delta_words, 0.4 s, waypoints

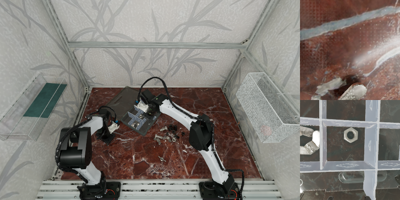R -13 786 517, -22 93 30, 52 -15 84, 29. L -261 868 380, 0 100 0, 85 0 -52, 17. Camera 886, 0 77 63, 100 0 0

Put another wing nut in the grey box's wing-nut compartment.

R right 144 up 11 near 83 tipnear 11 ccw 10 tipright 11 open 7 L right 54 up 82 away 42 tipaway 14 cw 16 tipleft 1 close 17
